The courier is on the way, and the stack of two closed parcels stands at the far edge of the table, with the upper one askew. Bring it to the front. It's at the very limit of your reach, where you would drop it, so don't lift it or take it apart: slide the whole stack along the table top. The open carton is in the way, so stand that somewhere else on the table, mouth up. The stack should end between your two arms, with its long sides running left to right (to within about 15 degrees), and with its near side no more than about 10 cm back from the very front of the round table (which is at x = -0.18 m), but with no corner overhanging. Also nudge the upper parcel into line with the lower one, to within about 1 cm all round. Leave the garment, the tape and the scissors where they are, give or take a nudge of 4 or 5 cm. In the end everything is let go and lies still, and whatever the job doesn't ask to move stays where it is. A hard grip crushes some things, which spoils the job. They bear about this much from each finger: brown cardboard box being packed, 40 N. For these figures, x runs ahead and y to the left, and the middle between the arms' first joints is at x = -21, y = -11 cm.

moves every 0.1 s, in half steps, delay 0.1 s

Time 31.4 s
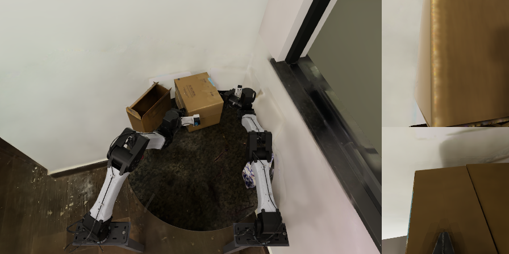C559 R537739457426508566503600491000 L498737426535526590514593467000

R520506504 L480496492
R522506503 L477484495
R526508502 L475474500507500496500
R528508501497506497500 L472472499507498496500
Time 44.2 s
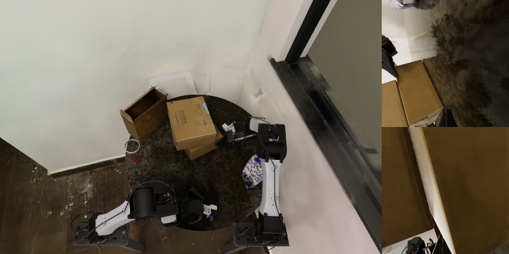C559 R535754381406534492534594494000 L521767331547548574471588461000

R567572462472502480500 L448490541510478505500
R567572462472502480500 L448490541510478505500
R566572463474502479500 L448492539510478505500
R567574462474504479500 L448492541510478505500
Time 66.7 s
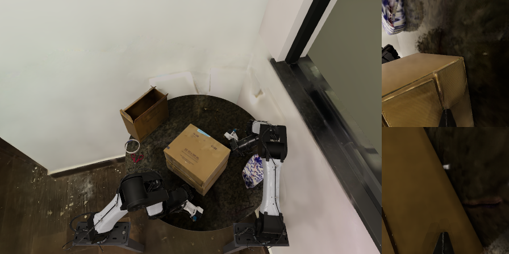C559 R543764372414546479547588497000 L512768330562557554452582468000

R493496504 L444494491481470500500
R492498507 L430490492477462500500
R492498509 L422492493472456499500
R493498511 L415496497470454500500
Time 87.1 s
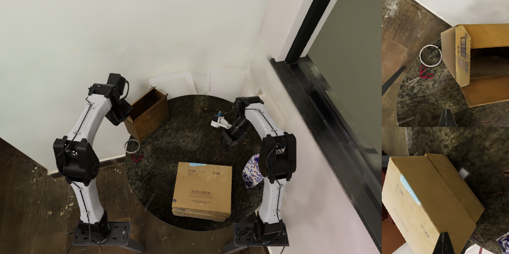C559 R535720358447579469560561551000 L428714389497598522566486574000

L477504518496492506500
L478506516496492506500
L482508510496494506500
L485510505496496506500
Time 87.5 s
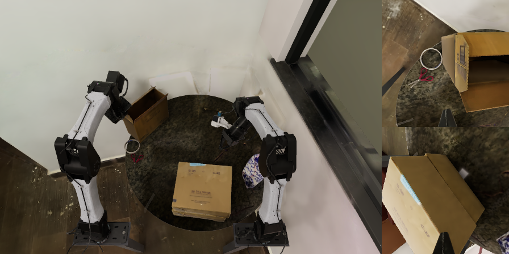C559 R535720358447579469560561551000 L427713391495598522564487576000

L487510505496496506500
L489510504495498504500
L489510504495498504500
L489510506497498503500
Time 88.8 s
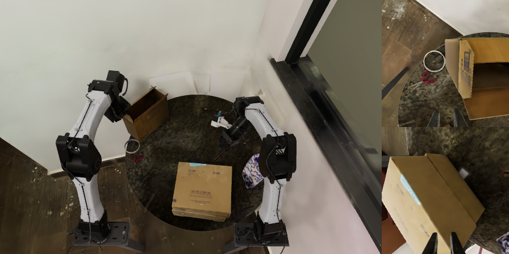C559 R535720358447579469560561551027 L425714392492598520563489577028

R500500500500500500518 L521506525496500501500
R500500500500500500510 L529510530495500504500
L534512531493500504500
L528534520489500506500
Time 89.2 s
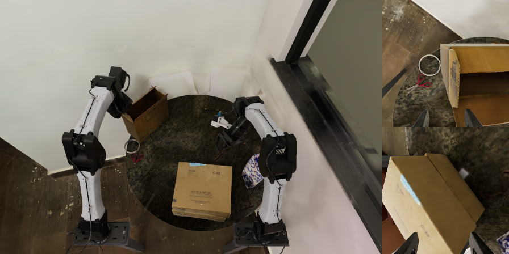C559 R535720358447579469560561551056 L426714398491598520562490578039

L518554509485500507500
L501570497484500510500
L496570499486500509500
L500548500492500507500
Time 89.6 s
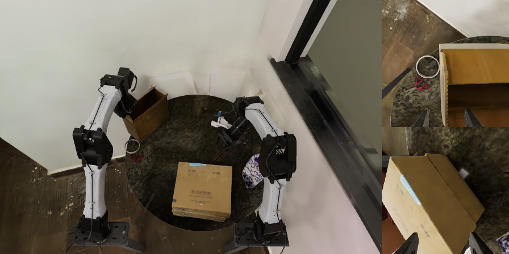C559 R535720358447579469560561551056 L428722400488598514563497578039

L499548504
L499548504
L501548504
L502540506
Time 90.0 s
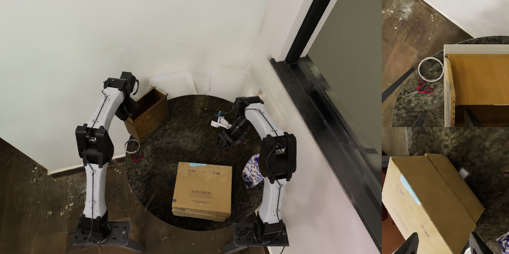C559 R535720358447579469560561551056 L427729400486598510563501578039

L504532507
L504528507
L504524507
L504522505
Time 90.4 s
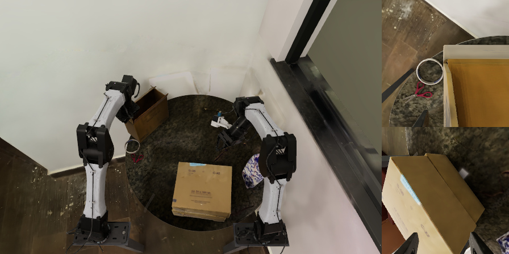C559 R535720358447579469560561551056 L427733401486598511563501578039

L503526503
L500528500
L500522500
L500516500
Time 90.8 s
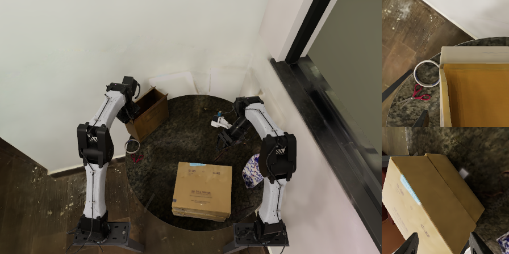C559 R535720358447579469560561551056 L427735401486598512563500578039

L502512499
L501510497
L501512497
L501510497
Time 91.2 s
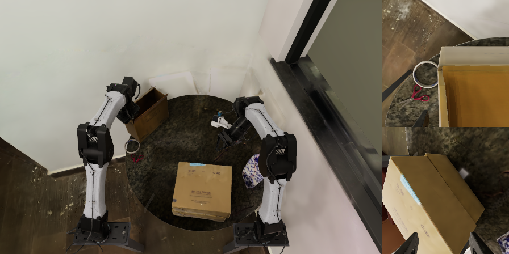C559 R535720358447579469560561551056 L427736402486598512563499578039

L501510497
L501506497
L501506497
hold
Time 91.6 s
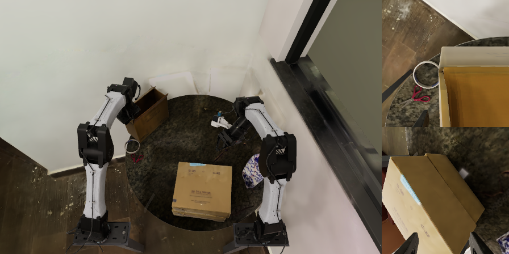C559 R535720358447579469560561551056 L427737401486598511563500578039

hold
hold
hold
L502498499498500501495
L500498500498500501495
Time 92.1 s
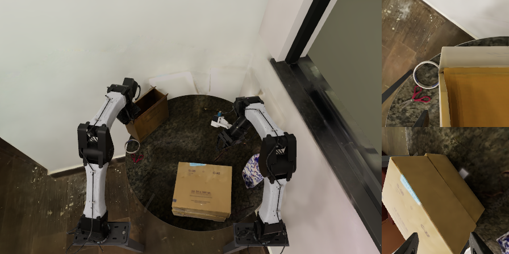C559 R535720358447579469560561551056 L427737401486598511563500578039

L500498500498500501490
L500496500500500500490
L500494500500500500490
L500494500500500500490
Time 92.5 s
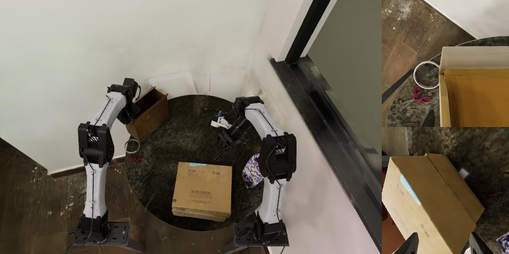C559 R535720358447579469560561551056 L427738401485598511563501578026

L500494500500500500490
L500496500500500500490
L500500500500500500492
L500500500500500500494
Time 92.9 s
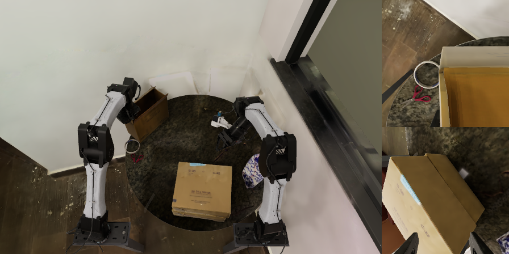C559 R535720358447579469560561551056 L427737401485598511563501578011

L501500502502500499495
L501500504502500499495
L504502505
L503502503
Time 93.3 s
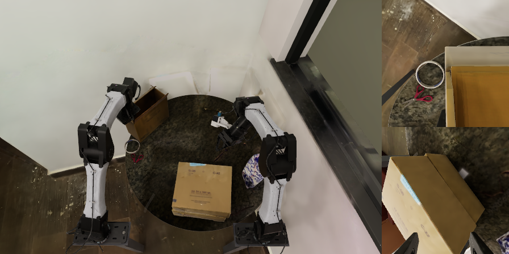C559 R535720358447579469560561551056 L426737401484598510563502578003

L503502503
L503502503501500497505
hold
hold
hold
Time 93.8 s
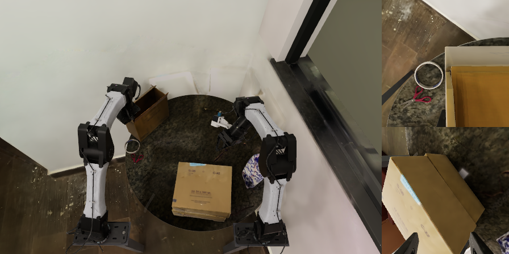C559 R535720358447579469560561551056 L427737402485598511563501578003

L501504497
L501504497
L501504497
L503502497
L503502495
L501502497
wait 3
L504502501
L508502504
L516500509
L522500514500498500500
L530498515
L541498514500494500500
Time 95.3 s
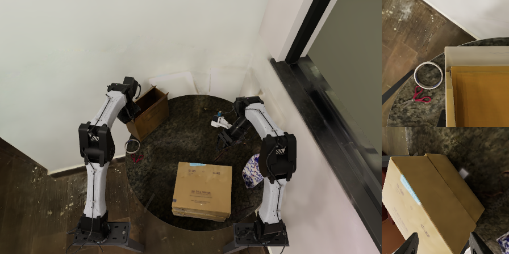C559 R535720358447579469560561551056 L427737402485598510563502578003

L545498508502494499500
L541500503500492500500
L532500500500492500500
L527500499500492500500
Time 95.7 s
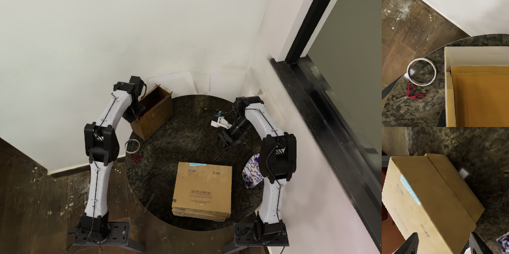C559 R535720358447579469560561551056 L432737404484598511562501578003

L525502498500494500500
L526502495
L526502495
L526502495499496498500
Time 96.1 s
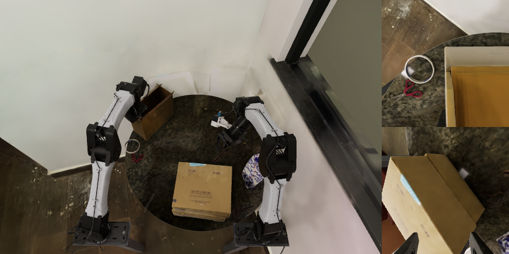C559 R535720358447579469560561551056 L434737403483598511561501579003

L526504495
L524504496
L522504497
L520504497
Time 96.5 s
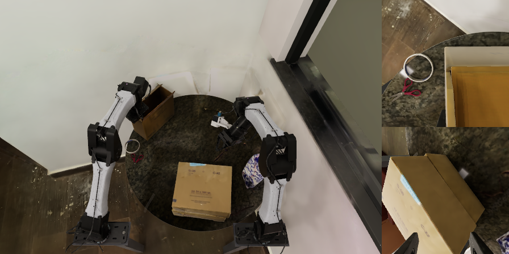C559 R535720358447579469560561551056 L436737403483598511560501580003

L520504497
L518504498
L516504497
L510504499
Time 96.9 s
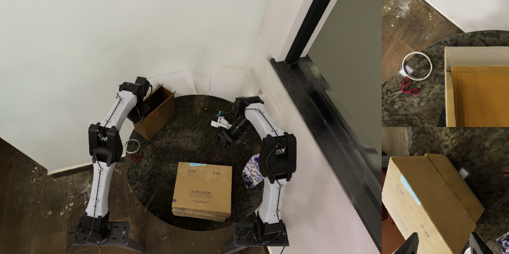C559 R535720358447579469560561551056 L437737403483598511560501580003

L504502499
hold
hold
hold
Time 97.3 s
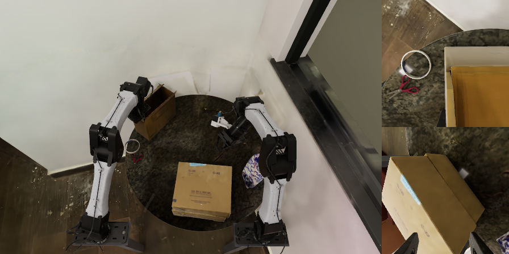C559 R535720358447579469560561551056 L438737403484598511559501580003

hold
L501502497499498498540
L501502497500498500540
L494498500501500504530
L484492503503500508507
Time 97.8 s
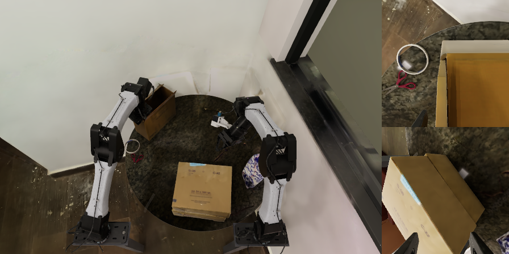C559 R535720358447579469560561551056 L441739402487599509559500581044

L480490505503498508500
L480490505503500508500
L482490504504500507500
L489490504504500505500
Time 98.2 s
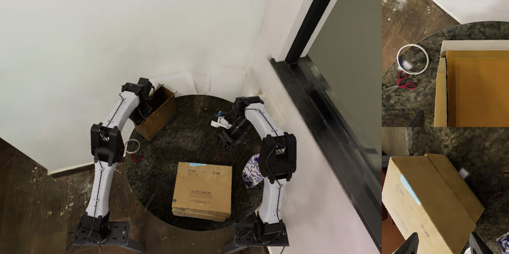C559 R535720358447579469560561551056 L440739402486599509559501581048

L492490503
L497486505
L499478503
L500470500
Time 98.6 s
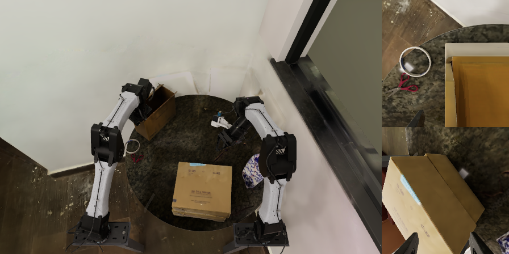C559 R535720358447579469560561551056 L439739402484598509559502581048

L502450493
L504428488
L505408484507500496500
L506398479508500493500
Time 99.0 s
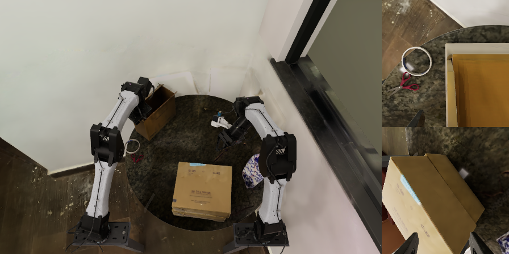C559 R535720358447579469560561551056 L439736402484598510559502581048

L506396475511500490500
L511396477513500489500
L509402471513500487500
L505414465508500487500
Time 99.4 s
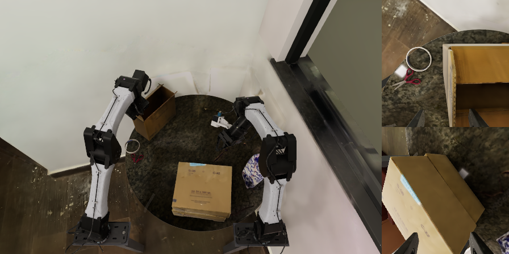C559 R535720358447579469560561551056 L439721401486598517559495580048

L497436446502500489500
L488454432499500492500
L485470418499500492500
L485472425504500492500
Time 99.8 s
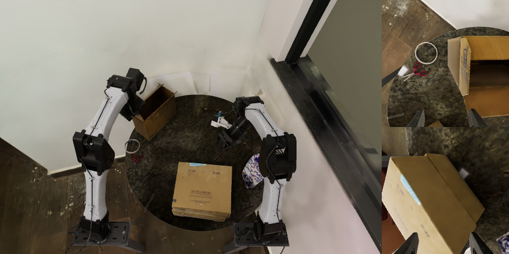C559 R535720358447579469560561551056 L437713391487598517559494580048

L490476444508500491500
L492476458509500490500
L493484467508500491500
L495490466506502492500
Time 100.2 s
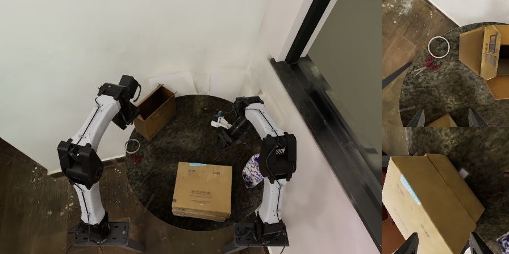C559 R535720358447579469560561551056 L434710380488598517559493581048

L497488472504502492500
L499488477504502492500
L501488483504500492500
L501492483504500492500
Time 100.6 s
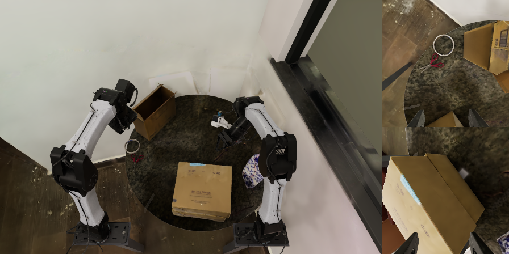C559 R535720358447579469560561551056 L433709375488598518559493580048

L501492483504500492500
L501492483504500492500
L499490484504500492500
L500492487502500493500
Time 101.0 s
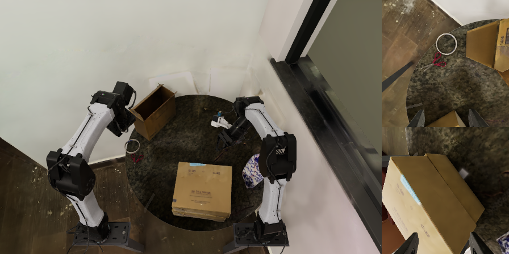C559 R535720358447579469560561551056 L432708372488598518559492580048

L504492492502500493500
L505494496502502493500
L505496496502502493500
L506496498502502493500
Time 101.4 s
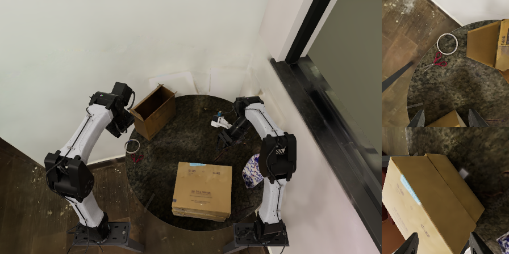C559 R535720358447579469560561551056 L431708371488598519559492580048

L506496498502500493500
L506494500502500493500
L504496499
hold
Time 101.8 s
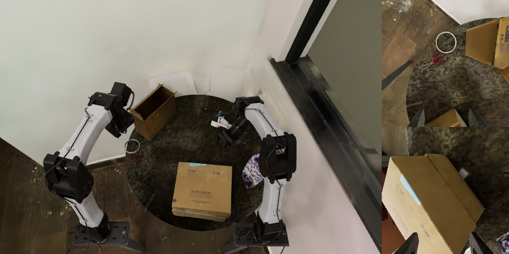C559 R535720358447579469560561551056 L432707371491598519559490580048

hold
hold
hold
hold
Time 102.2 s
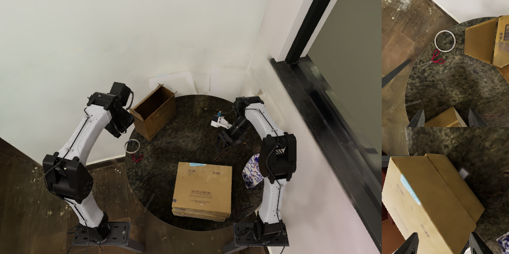C559 R535720358447579469560561551056 L432707371492598519559489580048

hold
hold
hold
hold
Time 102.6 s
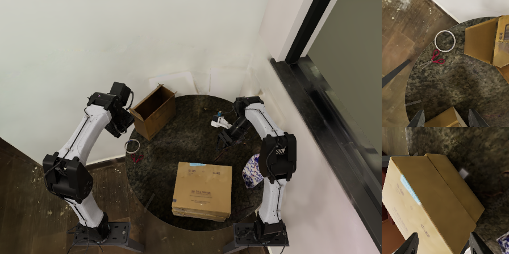C559 R535720358447579469560561551056 L432707371492598519559489580048

hold
hold
hold
hold
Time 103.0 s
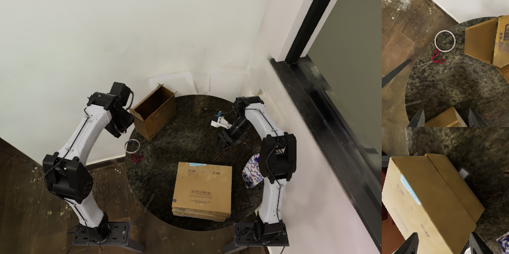C559 R535720358447579469560561551056 L432707371492598519559489580048

hold
hold
hold
hold
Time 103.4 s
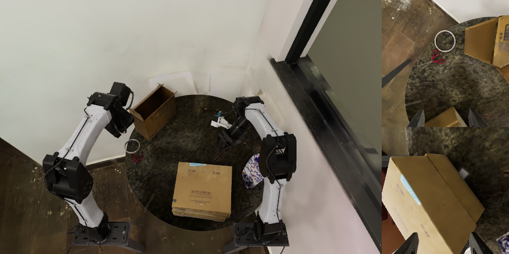C559 R535720358447579469560561551056 L432707371492598519559489580048

done
